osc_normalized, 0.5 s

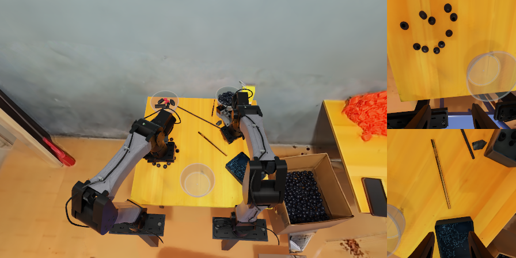R 334 -154 155, 25 13 -96, 56 -83 3, 44. L 205 97 179, 12 -11 -99, -1 -99 11, 51. Camera -187 -27 1000, 54 2 -84, 5 -100 0

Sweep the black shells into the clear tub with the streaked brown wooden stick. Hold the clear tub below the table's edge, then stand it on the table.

[0.086, 0.124, -0.278, -0.019, 0.058, 0.203, 0.27, -0.098, -0.197, -0.244, -0.025, 0.119, -0.011, 0.01]
